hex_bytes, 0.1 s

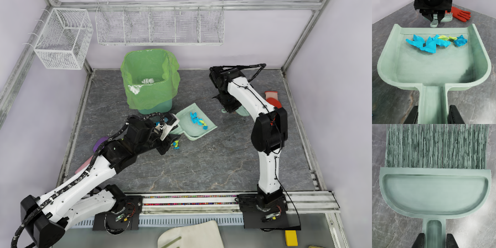R 219 818 532, 31 94 14, 48 -2 -88, 22. L -36 710 344, 68 53 51, 60 -1 -80, 26. Camera 935, 1 88 48, 100 -1 0

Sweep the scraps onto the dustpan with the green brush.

7E97B38678188B17EDFFF8607AC7918297FC7E7FFF
